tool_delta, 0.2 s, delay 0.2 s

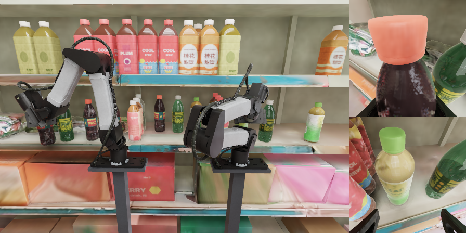R 343 256 840, 28 46 84, 96 -8 -27, 86. L -595 251 823, -50 28 82, 85 -1 52, 62. Camera 391, 0 28 96, 100 0 0

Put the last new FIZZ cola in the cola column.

R512577518499532499501 L482606418517486497459
